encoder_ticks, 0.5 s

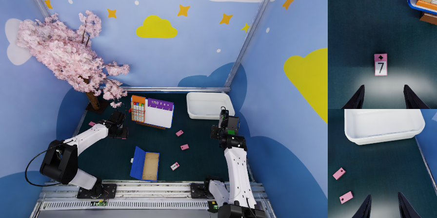R joints -10 55 55 -49 1 1, 266 -357 213, 65 -13 -75, -21 -98 -1, 38. L joints -19 88 55 -37 -5 -18, 318 214 73, 36 -2 -93, 0 -100 2, 57. Camera -135 -51 894, 63 -1 -78, 0 -100 1
1935,2669,2671,1488,2059,2057,38,1830,3047,2671,1628,1987,1840,57

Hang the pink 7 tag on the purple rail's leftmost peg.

1935,2669,2671,1488,2059,2057,39,1833,3057,2669,1619,1981,1840,58
